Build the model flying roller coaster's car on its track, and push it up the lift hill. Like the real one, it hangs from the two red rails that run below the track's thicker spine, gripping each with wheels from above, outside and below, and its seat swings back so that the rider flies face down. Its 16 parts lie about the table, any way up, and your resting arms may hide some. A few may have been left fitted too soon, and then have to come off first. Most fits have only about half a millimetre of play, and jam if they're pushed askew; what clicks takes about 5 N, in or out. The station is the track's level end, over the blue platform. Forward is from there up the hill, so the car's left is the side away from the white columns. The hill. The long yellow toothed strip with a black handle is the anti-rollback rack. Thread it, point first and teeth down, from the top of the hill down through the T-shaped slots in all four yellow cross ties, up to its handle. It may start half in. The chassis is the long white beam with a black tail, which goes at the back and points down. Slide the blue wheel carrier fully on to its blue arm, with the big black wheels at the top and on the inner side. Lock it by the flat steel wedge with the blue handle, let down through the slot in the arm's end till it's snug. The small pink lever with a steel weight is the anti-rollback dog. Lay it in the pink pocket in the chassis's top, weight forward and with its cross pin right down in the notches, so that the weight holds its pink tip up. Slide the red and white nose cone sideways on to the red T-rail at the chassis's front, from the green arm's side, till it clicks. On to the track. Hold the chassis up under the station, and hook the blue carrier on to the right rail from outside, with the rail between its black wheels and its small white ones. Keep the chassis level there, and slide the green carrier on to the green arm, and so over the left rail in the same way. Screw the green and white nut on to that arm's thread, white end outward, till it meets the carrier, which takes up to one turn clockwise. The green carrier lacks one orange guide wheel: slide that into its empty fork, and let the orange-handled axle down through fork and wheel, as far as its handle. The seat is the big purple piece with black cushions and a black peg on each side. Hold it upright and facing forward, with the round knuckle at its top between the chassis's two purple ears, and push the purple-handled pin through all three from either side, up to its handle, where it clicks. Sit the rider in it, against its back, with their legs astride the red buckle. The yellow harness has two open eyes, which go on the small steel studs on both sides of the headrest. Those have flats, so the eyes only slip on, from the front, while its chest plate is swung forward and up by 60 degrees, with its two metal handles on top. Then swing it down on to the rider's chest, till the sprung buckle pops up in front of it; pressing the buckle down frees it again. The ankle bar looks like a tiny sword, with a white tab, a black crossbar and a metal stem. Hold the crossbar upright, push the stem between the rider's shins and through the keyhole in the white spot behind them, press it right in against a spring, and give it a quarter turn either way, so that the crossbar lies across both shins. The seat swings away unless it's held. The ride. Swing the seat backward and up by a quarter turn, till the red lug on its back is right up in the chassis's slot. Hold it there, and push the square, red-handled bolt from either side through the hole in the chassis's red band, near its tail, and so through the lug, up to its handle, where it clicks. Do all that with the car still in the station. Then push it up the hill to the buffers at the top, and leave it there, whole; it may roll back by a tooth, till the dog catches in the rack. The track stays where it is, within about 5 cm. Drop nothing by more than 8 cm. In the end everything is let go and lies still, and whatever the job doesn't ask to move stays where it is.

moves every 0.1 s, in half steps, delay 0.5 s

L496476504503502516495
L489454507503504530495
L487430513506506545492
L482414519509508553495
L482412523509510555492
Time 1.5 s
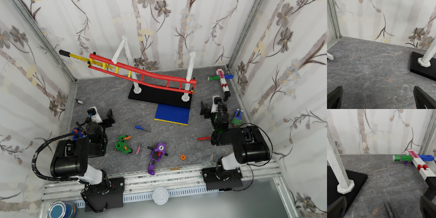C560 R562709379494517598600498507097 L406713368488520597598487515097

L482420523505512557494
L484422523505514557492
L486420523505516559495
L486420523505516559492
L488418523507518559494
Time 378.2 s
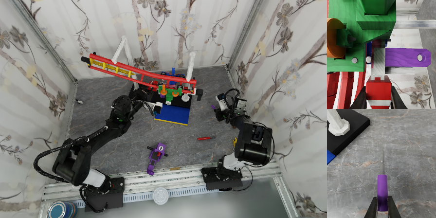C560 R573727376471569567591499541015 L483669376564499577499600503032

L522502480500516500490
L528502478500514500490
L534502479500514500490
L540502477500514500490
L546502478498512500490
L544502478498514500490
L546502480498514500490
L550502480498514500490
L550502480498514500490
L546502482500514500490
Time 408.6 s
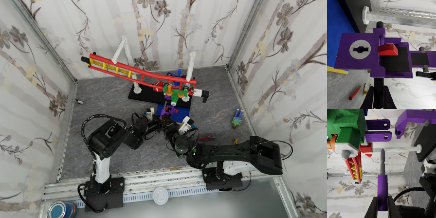C560 R494679339459502591500600498015 L504715359584512553506401514014

L497492490504502498490
L499494494508502499490
L500492498510502497490
L500492502514502495490
L501490508516502495490
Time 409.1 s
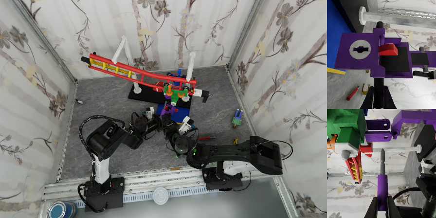C560 R494679339459502591500600498015 L504713359584511554505401512014

L503486510519502494490
L505480512519502494490
L505476514519502492490
L505472516521502492490
L503470514519502492490
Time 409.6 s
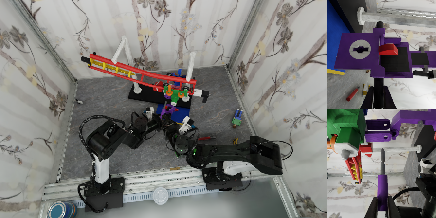C560 R494679339459502591500600498015 L504713359584510554505401510014

L501470510517500491490
L499468508515500491490
L499470506515500491490
L499470506515500491490
L499470506515500491490
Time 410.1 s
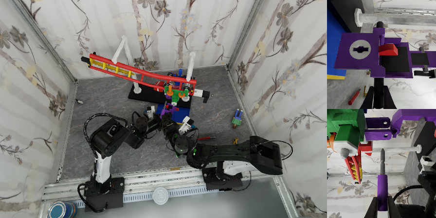C560 R494679339459502591500600498015 L505714361584507554506400505014

L499470506515500491490
L499470506515500491490
L499468506513500491490
L499468506513500491490
L500468504511502493490
L502470502511502493490
L502470502511502493490
L502470502511500493490
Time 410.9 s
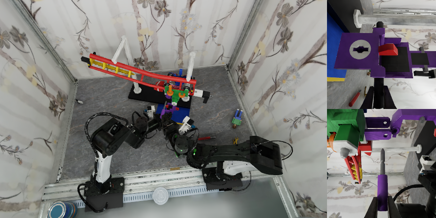C560 R494679339459502591500600498015 L505714361584506554505400503014

L502470502511500493490
L500474498507502495490
L497476494500502496490
L495480490496504498490
L493484485492504501490
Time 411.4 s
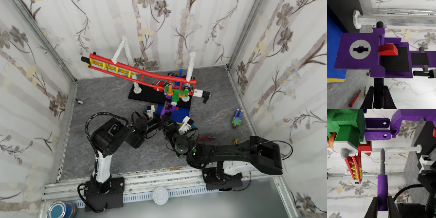C560 R494679339459502591500600498015 L505714361584506554505400503014

L491482483492504501490
L492484481492504501490
L492484481494502499490
L492484481
L491484483
L493484483
L495484486
L495484486
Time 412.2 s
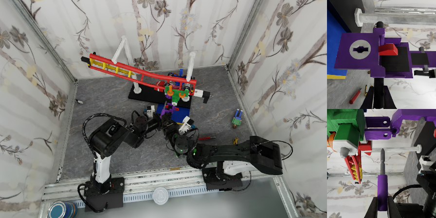C560 R494679339459502591500600498015 L505713360585509553507400505014

L495484488
L495484488
L495484488
L495484486
L495484488
L497486490
L499486492
L499486492
L499486492
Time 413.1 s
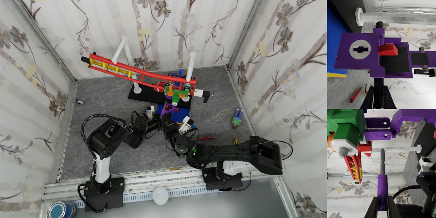C560 R494679339459502591500600498015 L504713359585510553507400507014

L499486492
L499486492
L499488492
L501490494
L500498496
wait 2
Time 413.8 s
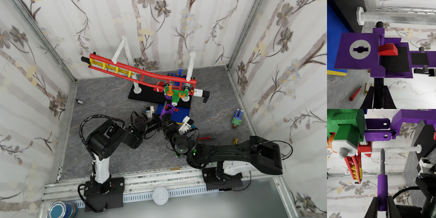C560 R494679339459502591500600498015 L504713359584510553507401508014

hold
L504498502504500496490
L505496507508496495490
L505494510512496495490
L505490514515496493490
L507488517517496493490
L508486519518498496490
L509496515514500497490
L507502513510500499490
